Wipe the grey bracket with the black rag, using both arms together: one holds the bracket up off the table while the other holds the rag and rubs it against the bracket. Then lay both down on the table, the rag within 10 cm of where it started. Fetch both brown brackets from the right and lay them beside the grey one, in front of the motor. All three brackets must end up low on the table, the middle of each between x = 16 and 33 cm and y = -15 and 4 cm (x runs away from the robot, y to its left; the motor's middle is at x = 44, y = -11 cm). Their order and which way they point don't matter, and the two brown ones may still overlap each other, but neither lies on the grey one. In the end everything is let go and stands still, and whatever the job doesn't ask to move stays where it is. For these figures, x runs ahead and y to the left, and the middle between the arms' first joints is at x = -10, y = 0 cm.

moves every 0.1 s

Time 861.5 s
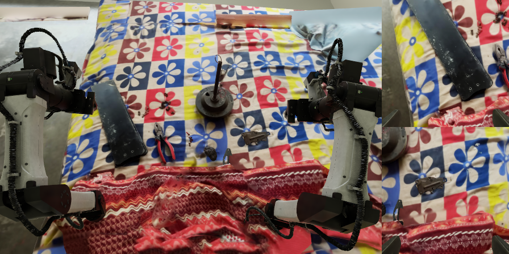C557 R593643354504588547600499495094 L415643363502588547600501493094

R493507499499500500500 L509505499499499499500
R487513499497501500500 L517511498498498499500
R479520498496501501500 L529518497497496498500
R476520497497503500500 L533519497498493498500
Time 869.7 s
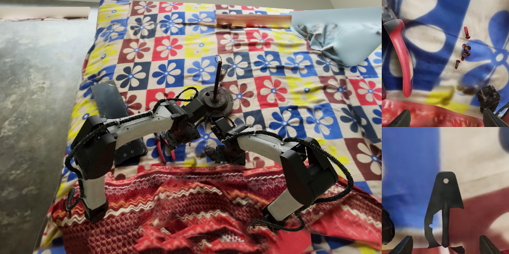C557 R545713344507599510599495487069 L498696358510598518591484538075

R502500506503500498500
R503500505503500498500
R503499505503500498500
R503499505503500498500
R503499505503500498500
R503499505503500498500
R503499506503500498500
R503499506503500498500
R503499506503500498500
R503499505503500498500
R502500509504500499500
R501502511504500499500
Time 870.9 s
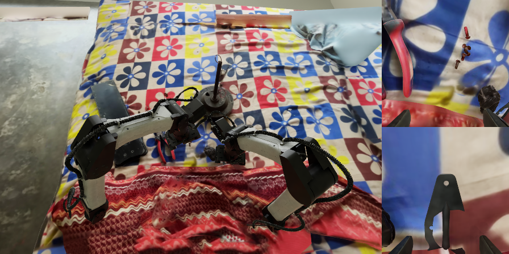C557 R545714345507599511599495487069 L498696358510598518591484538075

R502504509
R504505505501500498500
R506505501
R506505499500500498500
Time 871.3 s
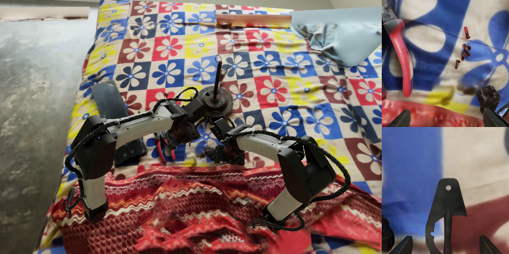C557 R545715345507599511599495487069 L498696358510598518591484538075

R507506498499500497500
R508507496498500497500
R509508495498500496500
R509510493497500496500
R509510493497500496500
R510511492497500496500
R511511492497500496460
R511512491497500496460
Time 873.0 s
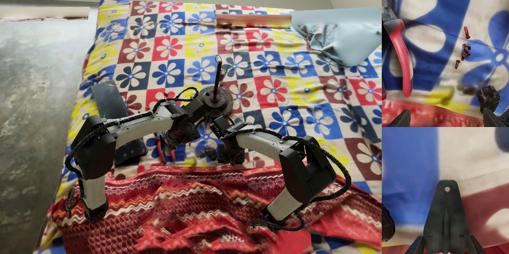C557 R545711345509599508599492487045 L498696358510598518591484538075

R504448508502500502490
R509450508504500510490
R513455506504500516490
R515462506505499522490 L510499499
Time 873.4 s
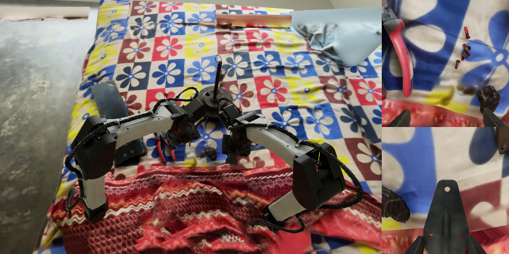C557 R548700348500599511598502482045 L499696358510598518591484538075

R511467507506497525490 L520499498
R506474506507495526490 L534499496
R503480504508494526490 L541498494
R498484503507493522490 L533498495
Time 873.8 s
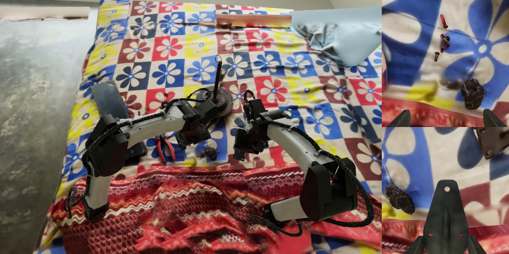C557 R554695349480597512595522477045 L510696358512598518592482536075

R497482507510494522490 L531499496
R496479511512494522490 L527500497500497502500
R499479511512495521490 L526501497501497502500
R499478511513495520490 L521505496501498502500
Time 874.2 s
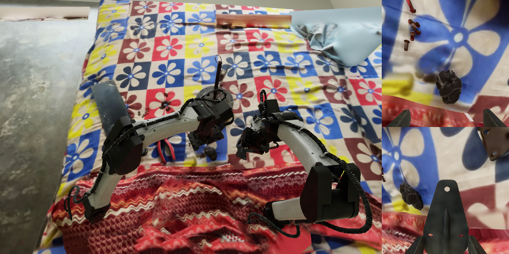C557 R556693351463592514589539477045 L522696357513598517591481536075

R497478511513495519490 L514507497501498503500
R497480509512495517490 L511508500501498503500
R497479509512495515490 L509507501502498503500
R496482508511495512490 L505505501502498502500
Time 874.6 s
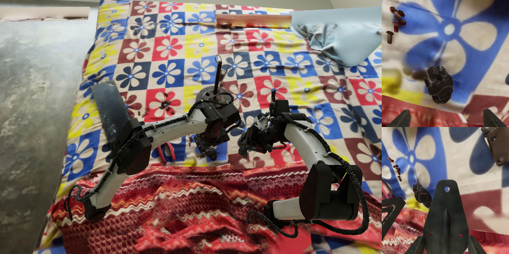C557 R557691352451586517583552478045 L526698356512598516591482537075

R496484507510495510490 L501505501502498502500
R496485507510496509490 L498506503502498502500
R497486507509496509490 L498509503503498502500
R498487506509497508490 L498511503503499502500
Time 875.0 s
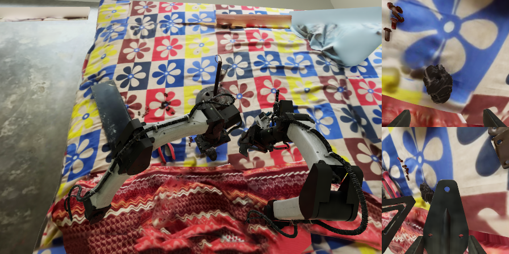C557 R557690353446582519580557480045 L527699355512598516591483538075

R499487507509497508490 L498514504503499502500
R498488506508497507490 L498514503503499502500
R498489506508497506490 L499512504503499502500
R497490505507496505490 L500509505503499501500
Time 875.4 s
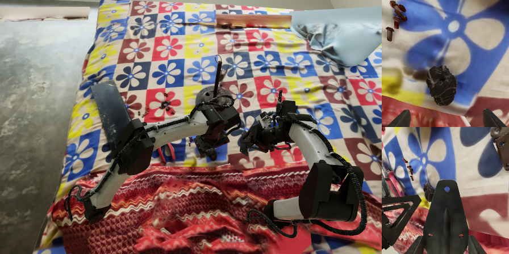C557 R557689353443580520578560480045 L526700355511598515591484538075

R497491505507497504490 L500508505503499501500
R497491505507497504490 L500507505503499501500
R497491505506497504490 L500507505503499501500
R497491505506497503490 L500507505503499501500
R498491505506497503490 L500507505503499501500
R498491505506497503490 L500507505503499501500
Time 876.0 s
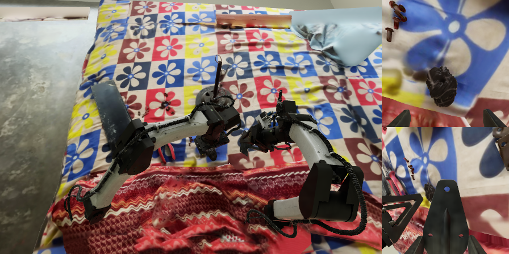C557 R557689353443579520577561481045 L526701355510598515591484538075

R498491505506497503490 L500506504503499501500
R498491505506498503490 L500505503
R498491505506498503490 L500503501
R498492505506498503490
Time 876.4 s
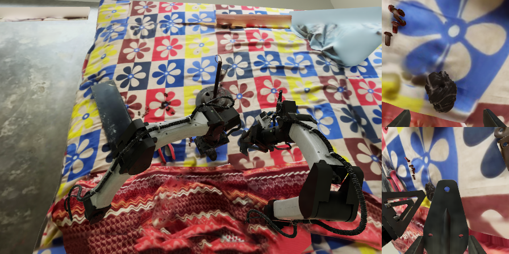C557 R557688353442579520577561482045 L526702356510598517591484538075

R498492505506498503490
R499492505506498503490
R499493505505498502490
R499493505505499502490
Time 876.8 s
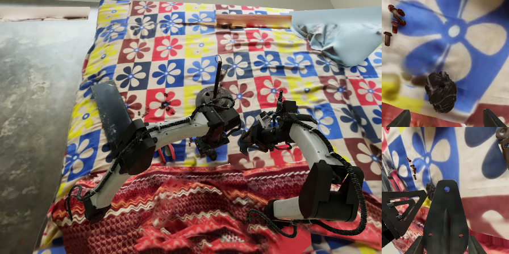C557 R557688353441578521577562482045 L526702356509598517591484538075

R499493504505499502490
R499493504505499502490
R499493504505499502490
R499493504505499502490
R499493504505499502490
R499494504504499502490
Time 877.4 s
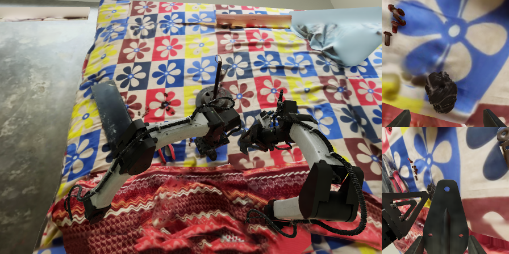C557 R557688354441578522576563483045 L526703356509598518591485538075

R499495503504499501490
R499496501
R499496501
R499496500
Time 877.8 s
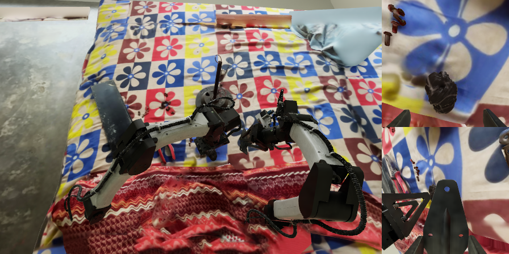C557 R557687354440577522576564485045 L526703356509598518591485538075

R499496500
R499496500
R499496500
R499496500
R499497500
R500497500
hold
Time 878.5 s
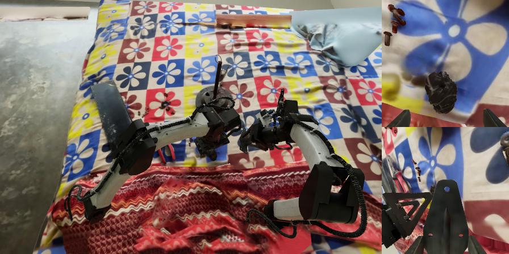C557 R557687354440576523576564486045 L526703356509598518591485538075

hold
hold
L501506500
L502513500500499499500
L502521500
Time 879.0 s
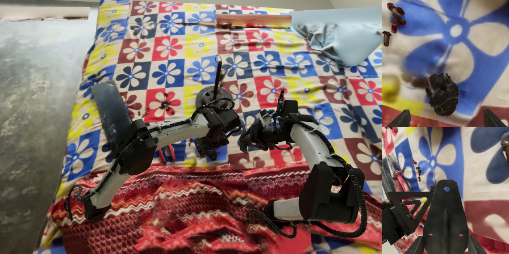C557 R556687354440576523576564486045 L526705356509598517591485539075

L504526501500498499500
L506526501
L506527502
L505523501
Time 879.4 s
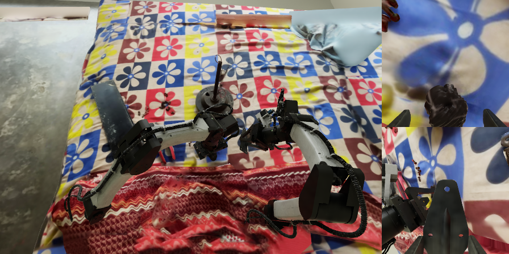C557 R556687354440576523576564486045 L526712356509598517590485540075

L504518501
L505511501
L504506501
L503505500500500500460
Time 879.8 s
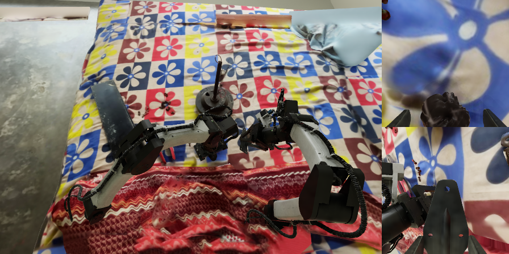C557 R556687354440576524576564486045 L526715356510598518590484540066

L501505500500500500460
L501505500500500501460
L501505500500500501460
L501505500500500501461
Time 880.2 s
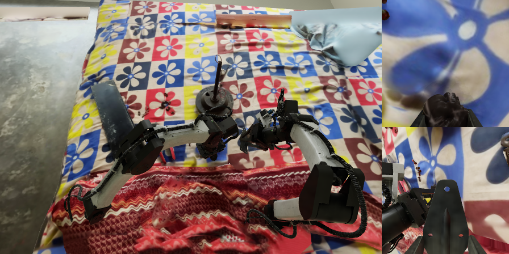C557 R557687354440576524576564486045 L526715356510598518590484540039

L501505500500500500461
L501504500500500500462
L497492500
L494479500
R494499501500500503490 L487467502501498498490
R488498503501500507490 L481454504502496496490
R487498504501500508490 L479451504503496495490
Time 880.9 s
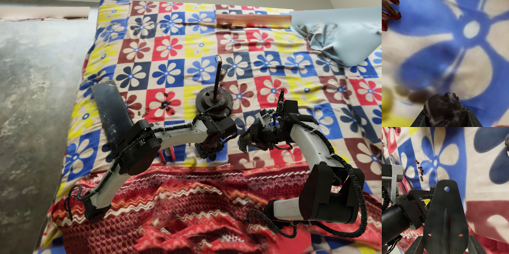C557 R556686354438575524574566487045 L525711355510598519590483540039

R478498508502500513490 L475448508505493490490
R469496512503501519490 L468454513507489487490
R460495515504501523490 L464460518509485483490
R456492518504501526490 L470459523512484479490
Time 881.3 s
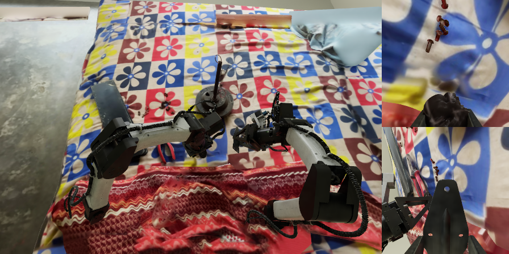C557 R548686355427563525562577487045 L512703354515596523585476547039

R456489521506501528490 L477457525514484476490
R456486523507501529490 L481456525514484475490
R456486523507501529490 L482456526515484475490
R457484524507501528490 L483456527514484475490
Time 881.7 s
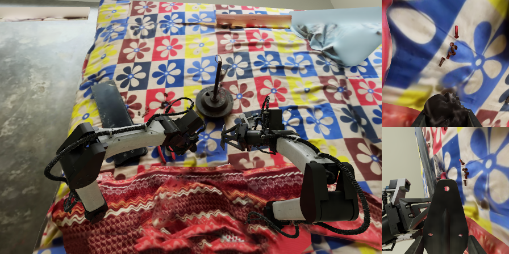C557 R535685358414542528541591490045 L502696357526590536571458556039

R469485522506501522490 L491463523512488480490
R473484521506501519490 L501464523511490482490
R476482520507501517490 L508467522510492485490
R475486516506500516490 L507469520509493487490
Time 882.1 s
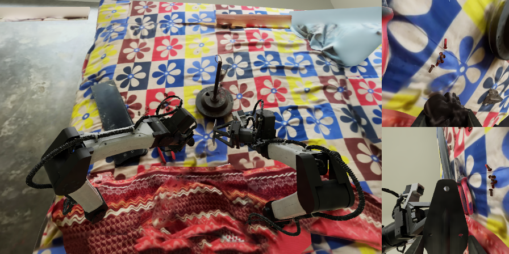C557 R527683362408525529524597492045 L501692361532584544561446558039

R479489512504500514490 L505470518508494488490
R485489510504501511490 L506471516507495490490
R489489508505501508490 L508473515506496491490
R490492506504500507490 L510474514505497492490
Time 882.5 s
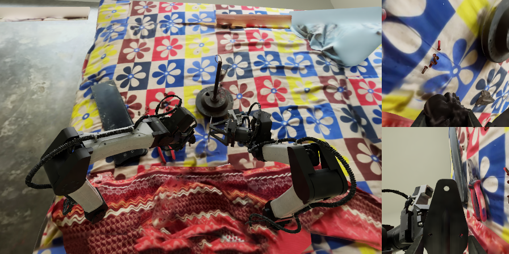C557 R523681365406516530514599494046 L501690362533582547558443559039

R491496505503500506490 L513473515505498493490
R491500504501500505490 L515472516505498493490
R491500503501501504490 L516475515505499494490
R492500503501501504490 L512482512504499496490
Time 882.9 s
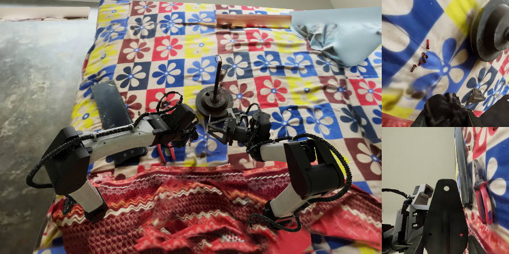C557 R522679365405511530511599495046 L504686364535580549555440558039

R493501502501501503490 L508486510503499497490
R495503503 L506486510503499496490
R496503503 L506484510503499496490
R496504503 L506484509503499496490
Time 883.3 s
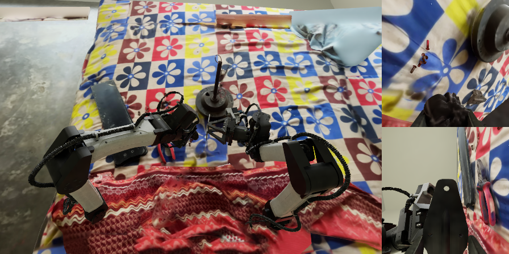C557 R521679365405510529509600496046 L504687364535580549555440558039

R496505503 L506484509503499496490
R496505503 L506484509503499496490
R496505502 L506484509503499496490
R496505502 L506484509503499496490
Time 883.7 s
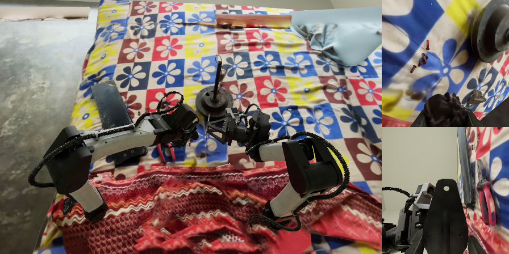C557 R521679365405510529509600496046 L504687365535580549555440558039

R497504502 L506484509503499496490
R498502503 L506487508503499497490
R498502503 L504492505
R498502503 L501497503
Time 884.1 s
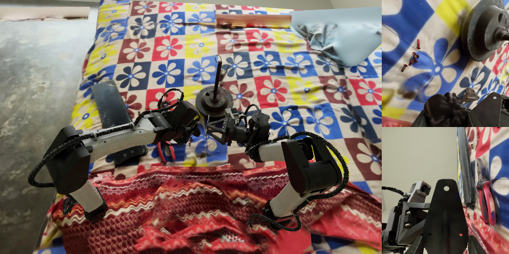C557 R521679365405510529509600496046 L506683366537578551553438557039

R498502503 L501499502
R499502503 L501499502
R500501503 L501499502
R500501503 L501499502
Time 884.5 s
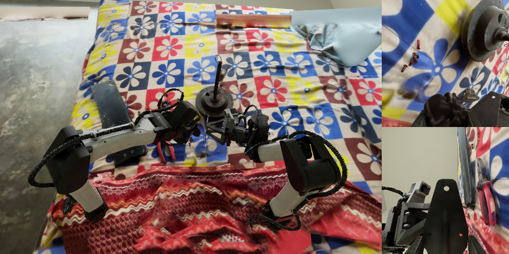C557 R520680365405509529508600496046 L506683366537578551553438557039

R500501502 L501499502
L501499502
L501499501
hold
hold
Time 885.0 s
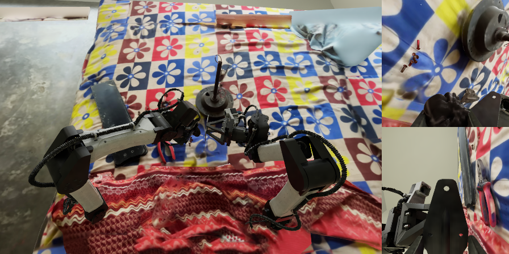C557 R520680365405509529508600496046 L506683366537578551553438557039

hold
L507497500
L514496498
L520496497
